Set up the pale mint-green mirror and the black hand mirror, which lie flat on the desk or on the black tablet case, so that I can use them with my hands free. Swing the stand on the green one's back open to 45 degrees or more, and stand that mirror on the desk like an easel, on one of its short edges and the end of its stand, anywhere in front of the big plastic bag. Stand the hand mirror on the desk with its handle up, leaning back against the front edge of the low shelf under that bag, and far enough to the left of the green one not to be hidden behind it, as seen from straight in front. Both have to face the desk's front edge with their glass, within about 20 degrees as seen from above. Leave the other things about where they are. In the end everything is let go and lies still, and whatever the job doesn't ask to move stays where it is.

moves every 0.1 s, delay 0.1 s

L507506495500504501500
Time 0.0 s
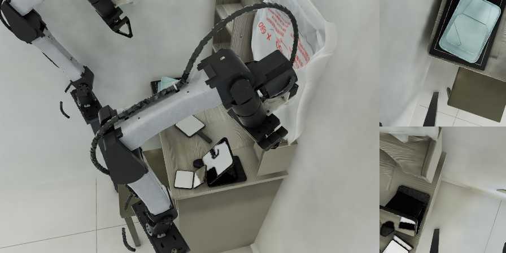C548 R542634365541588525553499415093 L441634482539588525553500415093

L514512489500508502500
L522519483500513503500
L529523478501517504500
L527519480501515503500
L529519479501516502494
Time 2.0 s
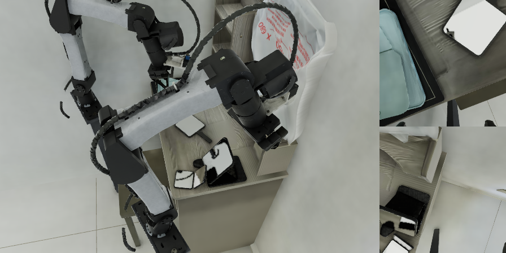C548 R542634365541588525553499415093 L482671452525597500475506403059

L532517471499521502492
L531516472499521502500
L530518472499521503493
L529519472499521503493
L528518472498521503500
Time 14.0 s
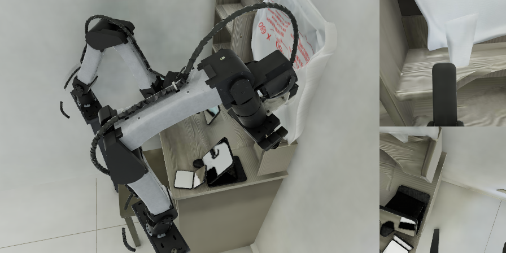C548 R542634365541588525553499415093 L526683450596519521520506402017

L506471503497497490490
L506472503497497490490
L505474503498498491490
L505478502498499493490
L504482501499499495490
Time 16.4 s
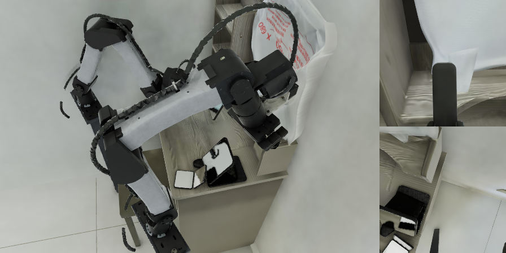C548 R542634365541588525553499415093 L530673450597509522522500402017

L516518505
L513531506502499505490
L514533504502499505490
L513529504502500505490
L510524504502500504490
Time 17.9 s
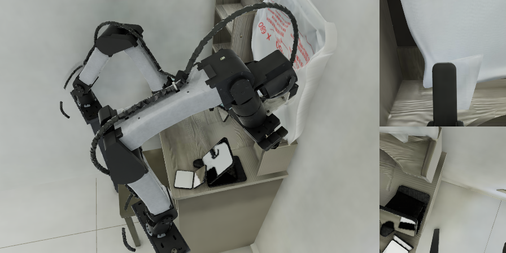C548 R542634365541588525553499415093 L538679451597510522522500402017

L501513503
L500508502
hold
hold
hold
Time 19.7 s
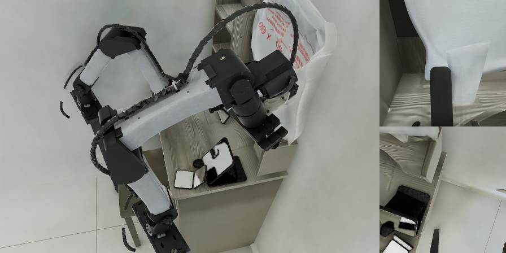C548 R542634365541588525553499415093 L538683452597511522522502402038

hold
hold
hold
R493505509499497497500 L489496497
R487510518498495494500 L478494495
R480514527497492491500 L469488497497499501500
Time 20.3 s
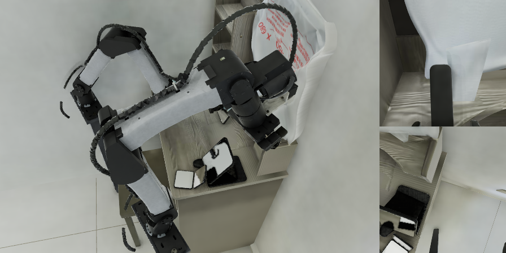C548 R540637367540588524556498417093 L537684452597513522522503403038

R479510529498493487500 L465479500494499501500
R483507527499494486500 L467472500491498500500
R485508527499495485500 L472475504489498503500
R487510528499496485500 L476483509487498506500
R486511530499496485500 L478490512486498510500
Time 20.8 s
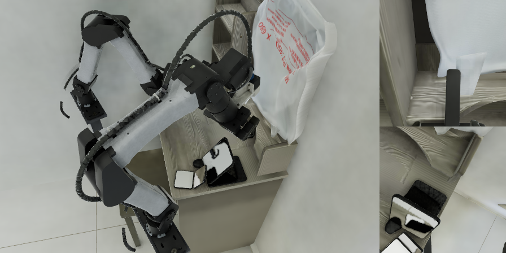C548 R528645380545585528569487429093 L527672453597515522523493403038

R493505521500499487500 L482499510488499510500
R494503521501500486491 L484501512488499511500
R492504524501499486491 L484503513487499512500
R485508529500496485495 L483498514486499512500
R490505522501498487500 L486495511488499509500
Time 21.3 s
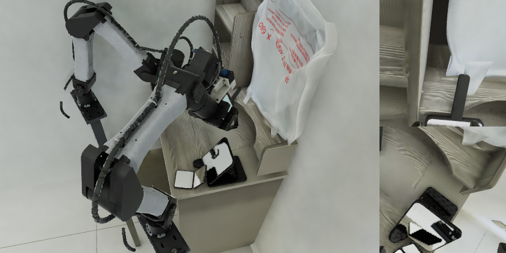C548 R519651392552580531575475439085 L522667458594527520526481405038

R492505521501499487493 L488490510488500508505
R491506524501498487494 L489488509487500508505
R486510530500496486500 L487485512485500509500
R490509525500497488500 L489486509487499507500
R491509525500498488493 L488487508487499507500
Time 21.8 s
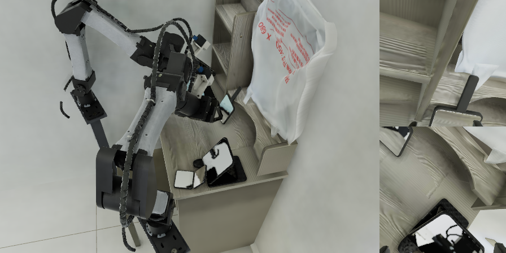C548 R511657402558574535578463449079 L518661464591537517530469410042

R490508527501497487493 L487490508487500509500
R484511532501495486500 L486488511485500510500
R489509525501497488500 L488487509488500508500
R489508525501497488493 L487485508487500507506
R488507528501496487493 L486487507487500508506
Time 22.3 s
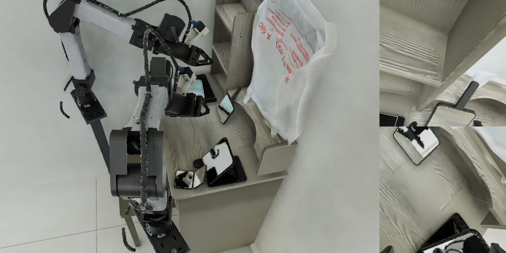C548 R504662412563567539577452457070 L516655468588547512533459415045

R482511532500494486500 L485486510485500509500
R487509525500496488500 L487487508488499507500
R488508525500495488493 L486486507487500508500
R487507527501495487493 L485486506486500509500
R482511532499492486500 L484483509485500509500
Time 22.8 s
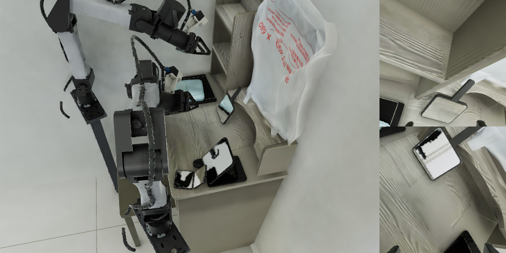C548 R497668423566560544575443466060 L512648473583555505538449423047

R485510526499494488500 L486488507488500508500
R486508527500494488493 L485492504488501508500
R484506529500494487493 L485494503487501509500
R480509534500492486500 L486490506486500509500
R483505529500494488500 L490493505489500508500
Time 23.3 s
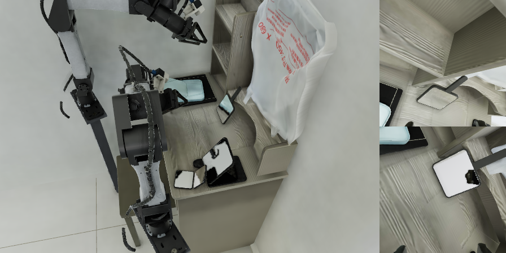C548 R488677433568555549570432479054 L508640478580560498543441432047

R483500531502493488494 L492500502490500508500
R482498535503493488493 L492507500491501509500
R477502539502491487500 L492507502491501509500
R482502531501493489500 L494505503493500507500
R482502531501493488500 L496505500495500506500
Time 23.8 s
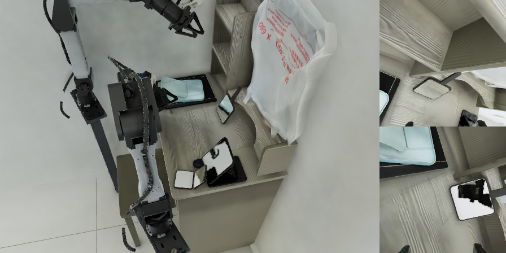C548 R480683444568549555563423491048 L506636481577564492546437438047

R481501533502493488500 L498508497496501505500
R476504539502492487500 L500509497497501504500
R480503530501493489500 L501509498498500503500
R481503529501494489500 L501507499
R483500528501494490500 L501506500
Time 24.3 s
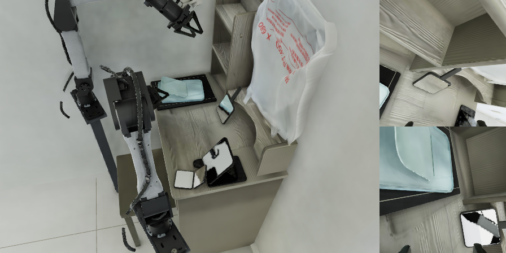C548 R473688455566542562554416500048 L505637480575566490548437439047

R482501529502494490500 L501504500
R483503524501495491500 L500503500
R487500518501496492500
R489498516502497493500
R491497514502498494500
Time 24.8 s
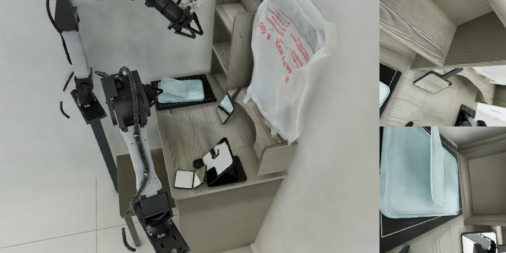C548 R468692463564538567546412505048 L505638480574567490549437440047

R492498513502499495500
R492499512502499496500
R493499510502499496500
R493500510502499496500
R492500510502499496500
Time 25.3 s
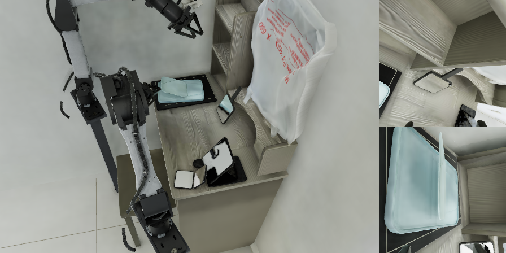C548 R466693466564536568543410507048 L505638480574567490549437440047

R493499508502500497500
R495498506502500498500
R497497504502501498500
R498497504502501498500
R498497503
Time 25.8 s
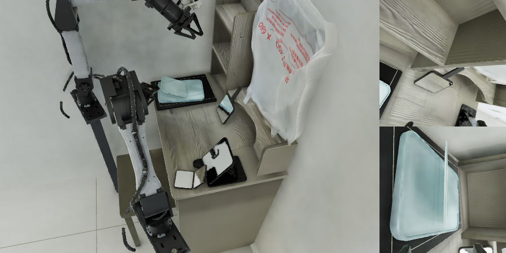C548 R464693467563535569541409508048 L505638480574567490549437440047

R498497503502501499500 L501498500
R498498502
R498499501
hold
hold
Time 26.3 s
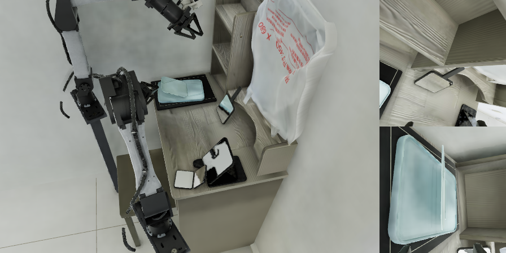C548 R464692468564533570540409506048 L505638480574567490549437440047

hold
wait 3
R507502507500500500493
R514503514500500501493
R519506520500500501493
R522507522
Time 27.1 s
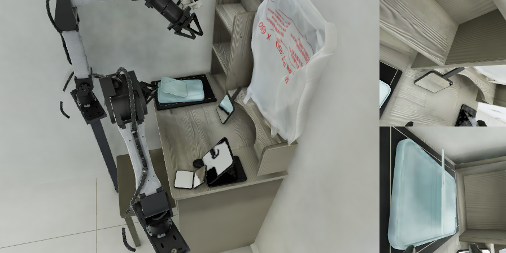C548 R465693471564532569540409506040 L505638480574567490549437440047

R521507520
R515506517
R508504512500497502500
R506504511500497502500
R507504510500497502500
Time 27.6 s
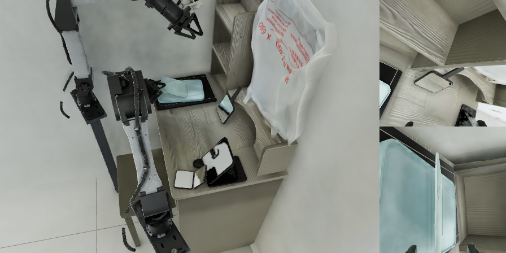C548 R471695476565533569540409505039 L505638480574567490549437440047

R508505510
R509505510
R509505510
R508505510
R507504507
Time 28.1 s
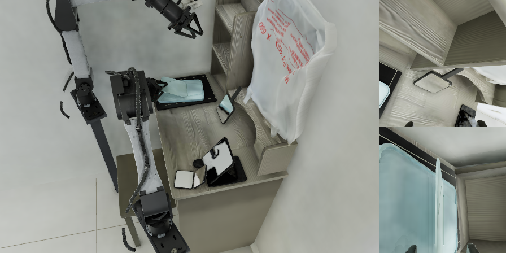C548 R473696479564533569540409506038 L505638480574567490549437440047

R505503505
R504502504
R503502504
R503502503
R503502503
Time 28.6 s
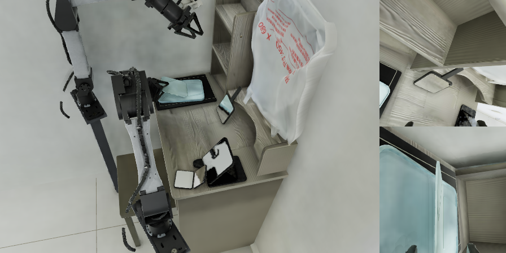C548 R473696480564533570541409506038 L505638480574567490549437440047

R503502502
R502502501
hold
hold
hold
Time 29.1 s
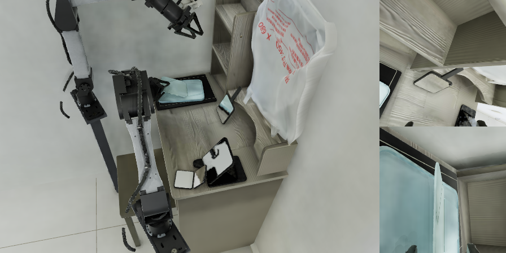C548 R474697480563534570542409506038 L505638480574567490549437440047

hold
hold
R500501499500501499462
R500501499500501499462
R500501499500501499484
R500501499
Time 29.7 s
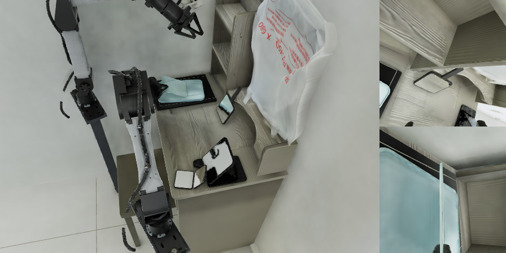C548 R474696481563533570542409505002 L505638480574567490549437440047

R500502499
R499502499
R500502499
R500502499
R501502499
R500502499
R500502499
R500502499
R501502499
R501502499
R500502499
R500502499
R500502499
R501502499
R500502499
R501500499498500503499
R503497499498500507499
R504494499498499512499
